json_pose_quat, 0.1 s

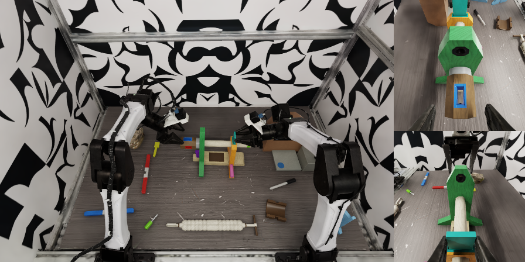R 411 -98 185, 3 96 -27, 100 -3 0, 31. L 420 123 183, -3 -77 -64, -100 4 0, 60. Camera -126 59 882, 63 0 -78, 0 -100 0
{"right": {"position": [0.411, -0.098, 0.185], "rotation": [0.419, -0.572, -0.555, -0.435], "gripper": 0.031}, "left": {"position": [0.420, 0.123, 0.183], "rotation": [0.303, 0.627, -0.654, 0.295], "gripper": 0.060}}

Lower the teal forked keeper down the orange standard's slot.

{"right": {"position": [0.410, -0.096, 0.185], "rotation": [0.415, -0.577, -0.554, -0.434], "gripper": 0.018}}
